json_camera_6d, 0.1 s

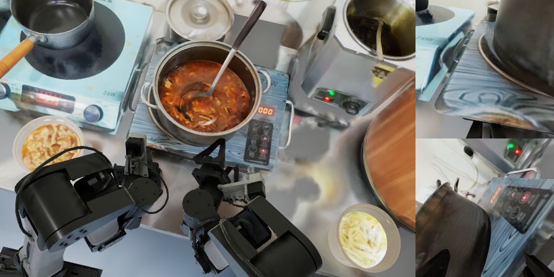R 45 38 836, 39 -77 50, 36 63 69, 83. L -143 23 872, 10 -75 65, 99 10 -4, 10. Camera 872, 13 -39 -91
{"right": {"position": [0.045, 0.038, 0.836], "rotation": [0.847, 0.084, -0.525, 0.362, 0.632, 0.685], "gripper": 0.083}, "left": {"position": [-0.143, 0.023, 0.872], "rotation": [0.038, -0.654, -0.756, 0.994, 0.102, -0.038], "gripper": 0.010}}

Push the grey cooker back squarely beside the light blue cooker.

{"right": {"position": [0.035, 0.009, 0.826], "rotation": [0.881, 0.100, -0.463, 0.332, 0.567, 0.754], "gripper": 0.082}, "left": {"position": [-0.128, 0.001, 0.854], "rotation": [-0.053, -0.614, -0.787, 0.989, 0.077, -0.127], "gripper": 0.009}}
